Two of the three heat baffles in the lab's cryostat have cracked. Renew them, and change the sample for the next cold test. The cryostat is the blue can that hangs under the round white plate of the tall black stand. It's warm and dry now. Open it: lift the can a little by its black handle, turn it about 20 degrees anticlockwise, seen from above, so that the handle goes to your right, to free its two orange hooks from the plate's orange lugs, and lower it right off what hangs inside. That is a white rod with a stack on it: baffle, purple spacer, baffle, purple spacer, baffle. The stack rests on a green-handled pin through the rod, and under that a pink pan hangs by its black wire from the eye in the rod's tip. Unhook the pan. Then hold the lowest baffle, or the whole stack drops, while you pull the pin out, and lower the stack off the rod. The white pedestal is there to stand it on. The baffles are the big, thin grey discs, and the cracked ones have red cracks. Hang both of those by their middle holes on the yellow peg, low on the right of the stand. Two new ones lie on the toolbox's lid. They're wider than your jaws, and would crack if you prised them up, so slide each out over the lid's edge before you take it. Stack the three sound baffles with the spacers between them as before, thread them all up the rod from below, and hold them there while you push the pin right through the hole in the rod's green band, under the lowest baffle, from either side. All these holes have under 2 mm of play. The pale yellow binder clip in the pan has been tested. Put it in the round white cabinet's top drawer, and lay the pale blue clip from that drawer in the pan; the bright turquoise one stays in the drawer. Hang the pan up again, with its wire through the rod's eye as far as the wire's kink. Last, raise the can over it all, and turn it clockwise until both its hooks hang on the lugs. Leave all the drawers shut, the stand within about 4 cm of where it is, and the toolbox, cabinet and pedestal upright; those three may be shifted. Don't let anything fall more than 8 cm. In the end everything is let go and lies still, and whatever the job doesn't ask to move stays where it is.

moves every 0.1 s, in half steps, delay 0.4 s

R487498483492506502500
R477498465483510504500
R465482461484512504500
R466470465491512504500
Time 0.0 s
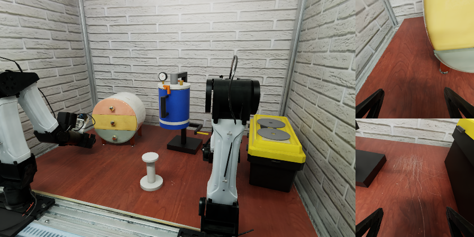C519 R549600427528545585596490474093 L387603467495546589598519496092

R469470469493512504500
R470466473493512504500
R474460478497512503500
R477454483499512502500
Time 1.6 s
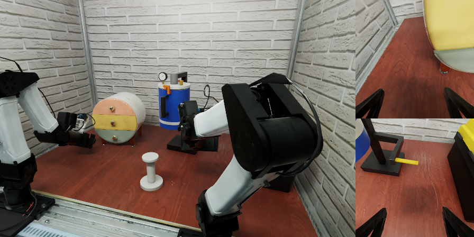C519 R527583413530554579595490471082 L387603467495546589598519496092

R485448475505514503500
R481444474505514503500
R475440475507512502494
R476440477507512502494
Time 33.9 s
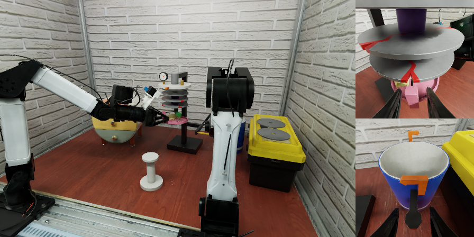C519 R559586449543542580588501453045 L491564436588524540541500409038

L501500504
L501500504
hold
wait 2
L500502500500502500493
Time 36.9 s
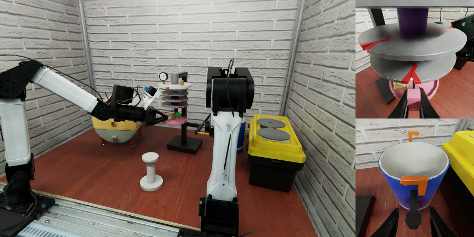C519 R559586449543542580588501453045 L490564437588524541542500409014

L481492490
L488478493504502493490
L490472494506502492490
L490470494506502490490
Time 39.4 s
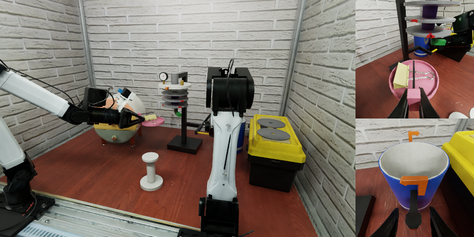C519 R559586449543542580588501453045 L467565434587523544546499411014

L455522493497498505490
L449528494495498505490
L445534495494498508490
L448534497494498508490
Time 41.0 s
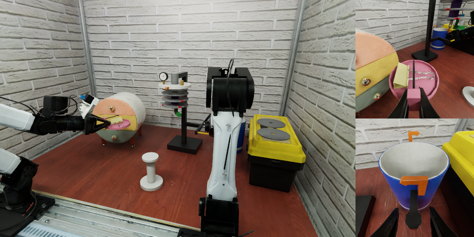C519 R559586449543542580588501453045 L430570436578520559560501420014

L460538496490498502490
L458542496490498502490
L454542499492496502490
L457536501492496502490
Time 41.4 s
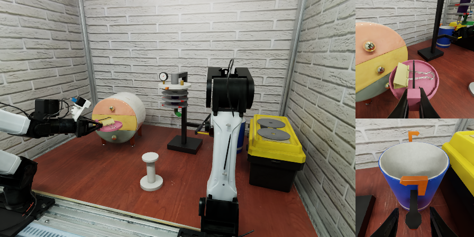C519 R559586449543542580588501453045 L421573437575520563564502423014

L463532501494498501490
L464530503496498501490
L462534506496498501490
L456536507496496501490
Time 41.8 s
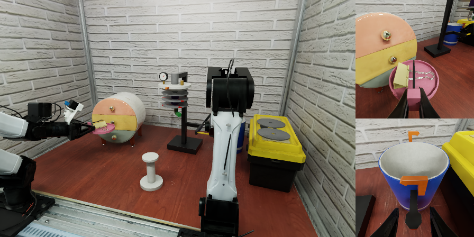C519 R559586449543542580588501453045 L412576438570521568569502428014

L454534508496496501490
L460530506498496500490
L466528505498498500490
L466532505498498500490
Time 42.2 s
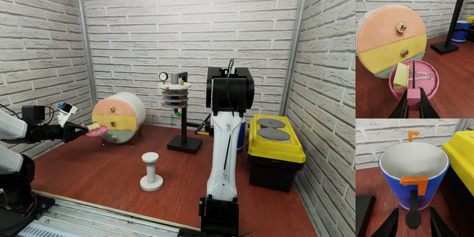C519 R559586449543542580588501453045 L403580440566521572574502432014

L459534508498496499490
L457538509496494499490
L458538507496494499490
L464534505498496499490
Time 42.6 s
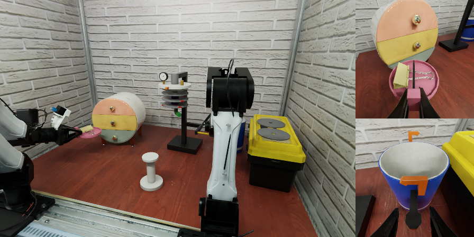C519 R559586449543542580588501453045 L395583442561521576578504437014

L468532504500496498490
L466536503500496498490
L460538504500494498490
L460540504498492499490
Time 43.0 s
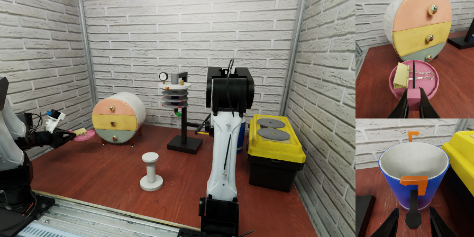C519 R559586449543542580588501453045 L386587444555522581582504443014

L464540503498492499490
L466534503500494500490
L465532501500492500490
L459538500500490500490
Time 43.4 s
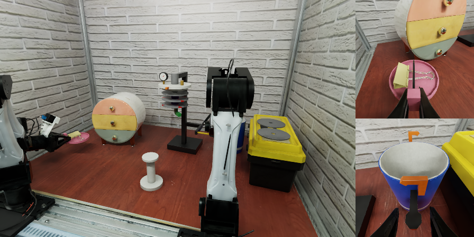C519 R559586449543542580588501453045 L379592446549522584586504449014

L457540501502488500490
L469536500500492498490
L477534500500496498490
L484530500501498498490
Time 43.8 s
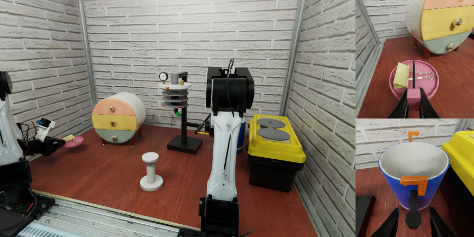C519 R559586449543542580588501453045 L372597447543522587589505455014

L487534499499498496490
L496534499496500493490
L502526500496502493490
L506528499494502491490
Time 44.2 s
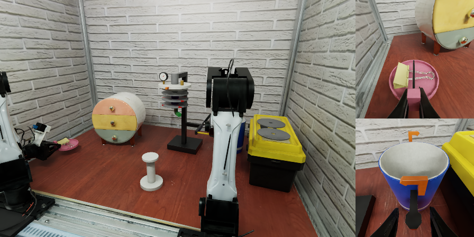C519 R559586449543542580588501453045 L365602447536522591592507462014

L507530496491502488490
L507532496489502488490
L507534496488502486490
L509536494486502487490
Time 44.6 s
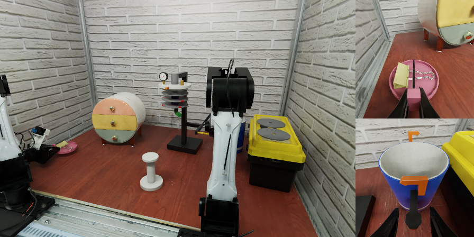C519 R559586449543542580588501453045 L364605447534521591593507463014

L509534494488502486490
L507528496489502488490
L507526496491502488490
L507522496491502490490
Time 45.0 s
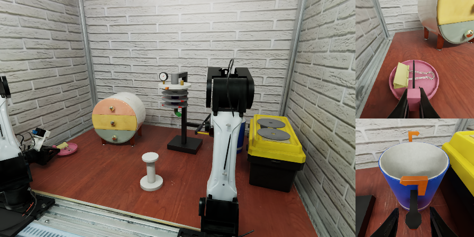C519 R559586449543542580588501453045 L364607447535522591593506463014

L507522496491502488490
L507522496491502488490
L507520496491502490490
L507514496492502492490
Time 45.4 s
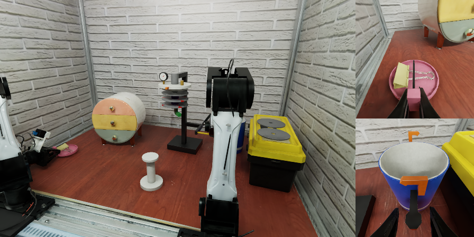C519 R559586449543542580588501453045 L364608446535522591593505463014

L507508496494502493490
L505504497497502495490
L505502497
L503500497
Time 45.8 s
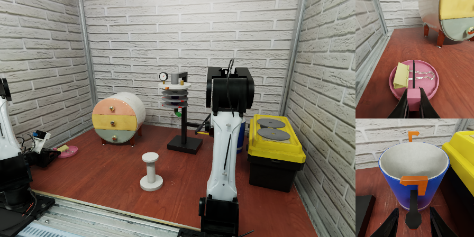C519 R559586449543542580588501453045 L364610446535524591593502463014

hold
hold
hold
hold
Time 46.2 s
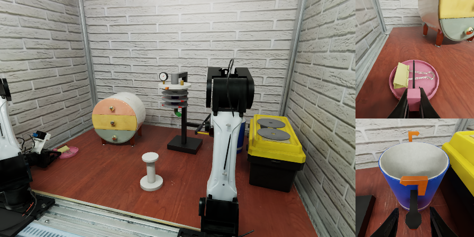C519 R559586449543542580588501453045 L365611446537524590593499463014

hold
hold
hold
hold
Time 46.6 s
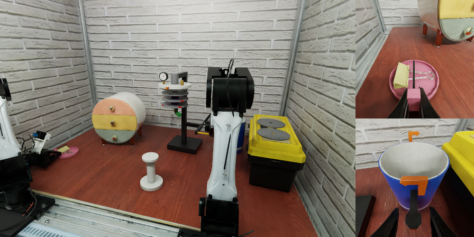C519 R559586449543542580588501453045 L365611446537524590593499462014

L500502500500500500523
L500502500500500500523
L500500500500500500518
hold
hold
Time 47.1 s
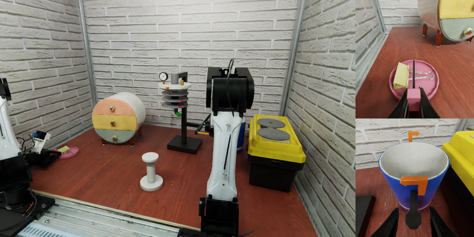C519 R559586449543542580588501453045 L365611446537524590593498462015

hold
L506502474494504493500
L514502449488508486500
L504486443488504486500
L498474453489500488500
L503468472490500494500
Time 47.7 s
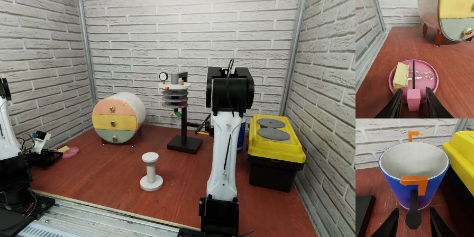C519 R559586449543542580588501453045 L365611445537525589593497462035

L509468487491500496500
L519466503491500498500
L522462515491498498500
L524464521489494499500
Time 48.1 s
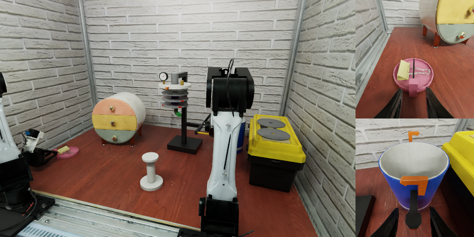C519 R559586449543542580588501453045 L363606439536526590593495464035

L520470520487490497500
L518472522485488498500
L521470524485486498500
L517470525485486500500
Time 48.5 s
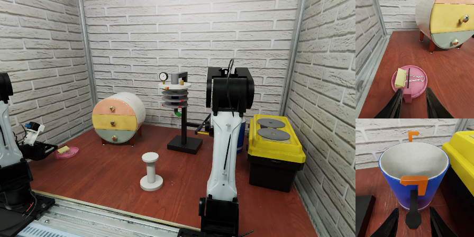C519 R559586449543542580588501453045 L365599439537526589593497463035

L509470527488484501500
L509472529486482502500
L516472529486480502500
L520464530488480503500
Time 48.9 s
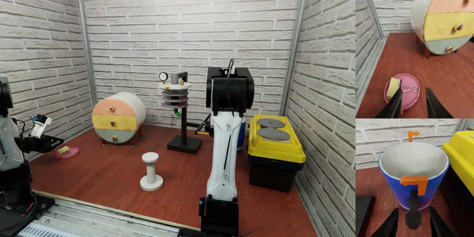C519 R559586449543542580588501453045 L373592442537529588592497462035

L516462529491480504500
L509466529489478505500
L507468527489478505500
L511468528489476505500
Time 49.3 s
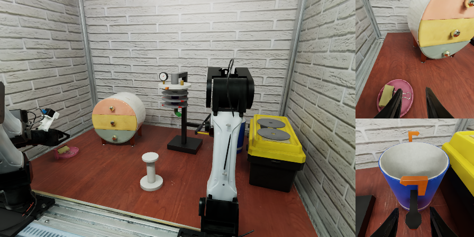C519 R559586449543542580588501453045 L379587445536534587593496463035

L517462527489476505500
L520458528491476506506
L519456526493476506506
L515460525495476505505
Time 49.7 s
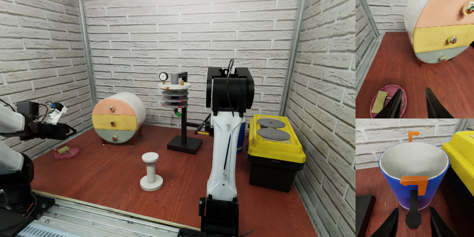C519 R559586449543542580588501453045 L385583448533539586594495466035

L510464524493474506500
L515464525493474506500
L519462526491472506500
L525460525493474506500
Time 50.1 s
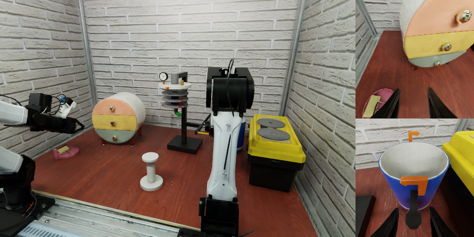C519 R559586449543542580588501453045 L393579450529544585595495469041

L525460525495474505500
L518464522495474505500
L516466523495474505500
L518464522495472505500
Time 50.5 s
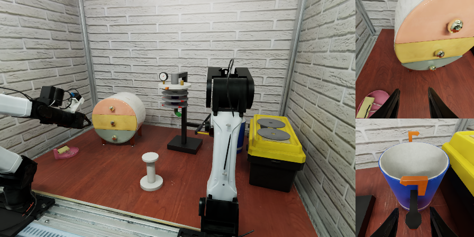C519 R559586449543542580588501453045 L399576451526549583596495473042

L524462523496470507500
L528462522496470507500
L526464520498470507500
L520466520500474506500
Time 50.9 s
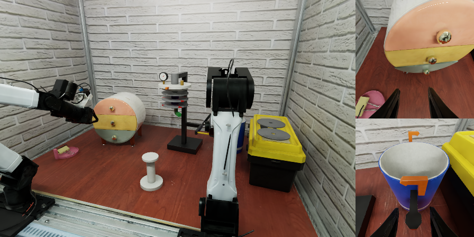C519 R559586449543542580588501453045 L407572454520555581598496479042

L513470517501478506500
L508472516503482505500
L506472515505486503500
L506474515507488502500
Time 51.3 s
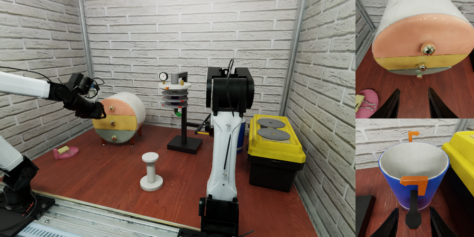C519 R559586449543542580588501453045 L415569455513559580599498486042

L508472515507490502500
L510472516507492502500
L510472516507492502500
L508472516507492502500
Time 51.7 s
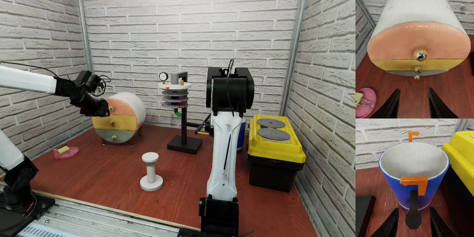C519 R559586449543542580588501453045 L419567456509560579599499490042

L503476514507492502500
L499478513507492502500
L497478511507492504500
L497478511507492504500
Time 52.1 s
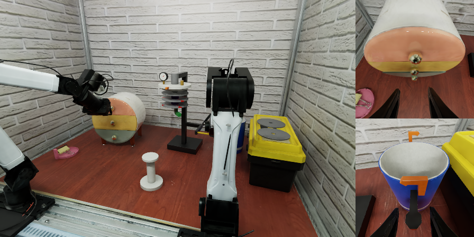C519 R559586449543542580588501453045 L421566457509561579599498490042

L497478513507492504500
L497482511507494502500
L496490507504494501500
L497496503
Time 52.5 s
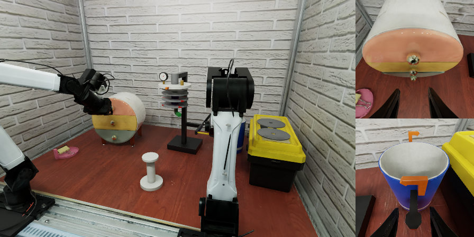C519 R559586449543542580588501453045 L422566457509561579599499490042

hold
hold
hold
hold
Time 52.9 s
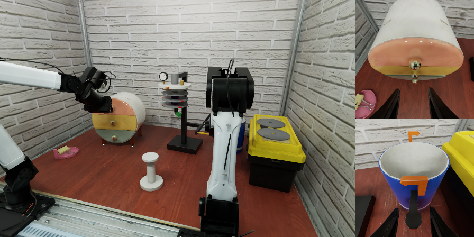C519 R559586449543542580588501453045 L421564459505559581600500493042

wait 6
L509498518501506498500
L515500535503510497500
L514500531503510497500
L508504533502508500500
L506502531502508501500
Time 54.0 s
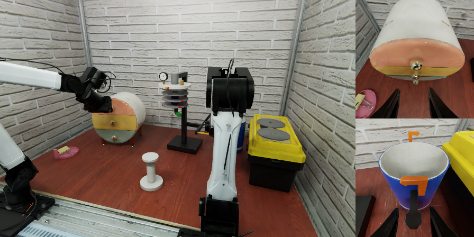C519 R559586449543542580588501453045 L421563459505558581600500494042

L503502534500506502500
L500504531
L498502525
L499502521
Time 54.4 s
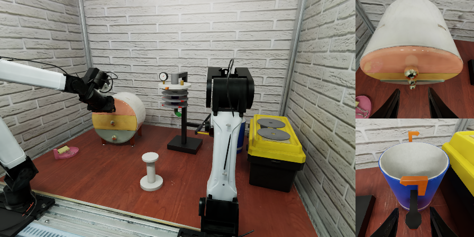C519 R559586449543542580588501453045 L423564463508558581600499491042

L499502519500502502495
L497502519500502502495
L495500522
L494500518
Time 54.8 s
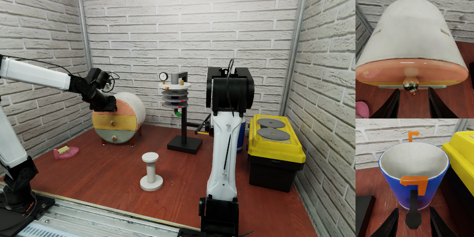C519 R559586449543542580588501453045 L424565468508558581600499491042

L497500511
L497500505
L497500503
L497500503
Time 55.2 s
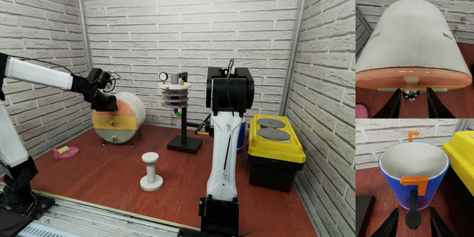C519 R559586449543542580588501453045 L424565470508558581600499491038

L497500503
L497500503
hold
hold
L500500500500500502493
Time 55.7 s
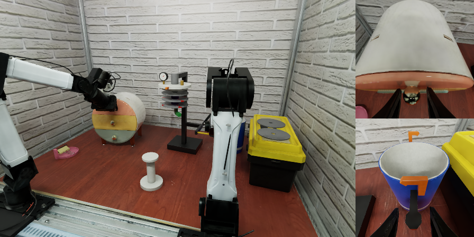C519 R559586449543542580588501453045 L424565471508558581600499491038

L500500500500500500493
L500500500500498500486
L500500500500498500486
L500500500500498500486
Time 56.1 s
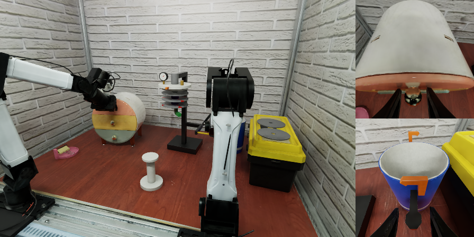C519 R559586449543542580588501453045 L423565471509558581599500490037

L502500500500498500486
L500502500500498500493
L500500500500498500493
L498500500500498500493
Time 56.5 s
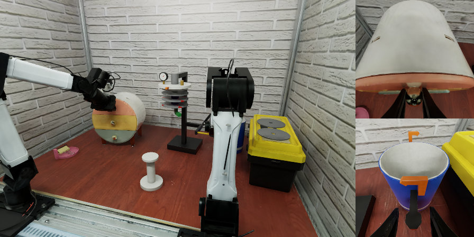C519 R559586449543542580588501453045 L423565471509558581599500490024

hold
hold
hold
L492504477498496500490
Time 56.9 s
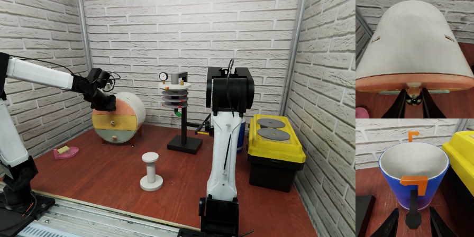C519 R559586449543542580588501453045 L423565471508558581599500490023

L484506454498494500490
L480508431497494503490
L475508411497494503490
L474510406497494503490
L472510408497494503490
L473510435497496503490
L473510443497494503490
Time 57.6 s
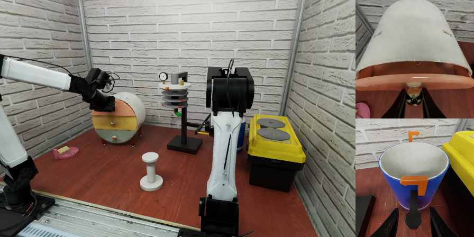C519 R559586449543542580588501453045 L423565466508558581600500491023

L475510449497494503490
L474510445497494503490
L473510451497494505490
L477508458499496502490
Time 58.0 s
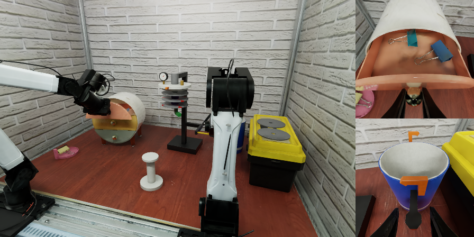C519 R559586449543542580588501453045 L422565455507558581600500491023

L481508466
L483506467500498502490
L484504469
L486504470
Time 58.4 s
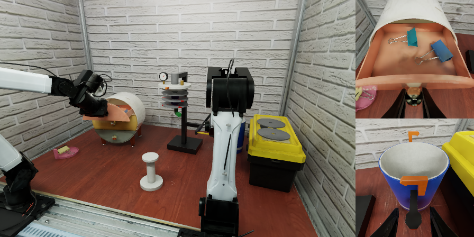C519 R559586449543542580588501453045 L421565449507559581600500491023

L488502470502500501490
L489502474
L489502480
L488502486
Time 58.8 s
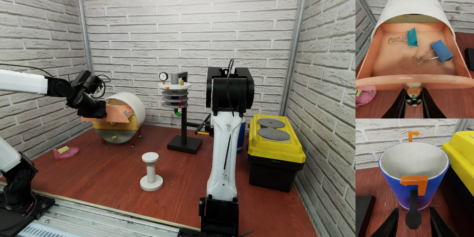C519 R559586449543542580588501453045 L421565446507559581600500491023

L489502490
L489502490
L489502490
L492500492
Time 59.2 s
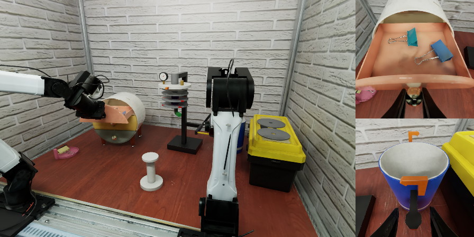C519 R559586449543542580588501453045 L421565443507559581600500491023

L493502498
L494500501
L494502501
L496500501
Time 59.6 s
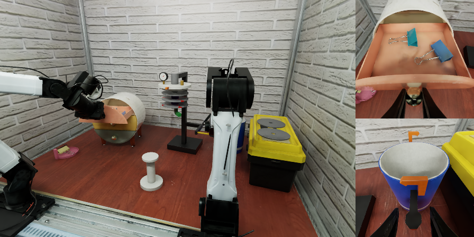C519 R559586449543542580588501453045 L420565442508558581600500490023

L496500501
L496500501
L497500503
L496500501
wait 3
L496502501500500500519
L496500501500500500519
L502502500498502500514
L510504498495506497500
